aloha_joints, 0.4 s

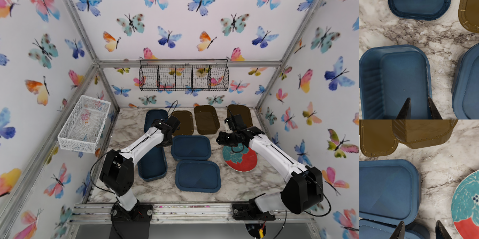R joints 21 83 68 -46 -5 26, 327 -165 172, 41 26 -87, 0 -96 -29, 37. L joints -32 98 81 -62 -20 -39, 330 173 149, 35 22 -91, 19 -97 -16, 19. Camera -122 67 906, 64 0 -77, -1 -100 0
[-0.562, 1.710, 1.407, -1.077, -0.357, -0.685, 0.21, 0.364, 1.448, 1.181, -0.796, -0.088, 0.452, 0.40]

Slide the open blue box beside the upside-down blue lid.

[-0.688, 1.621, 1.324, -1.144, -0.379, -0.892, 0.22, 0.363, 1.450, 1.183, -0.800, -0.078, 0.456, 0.41]
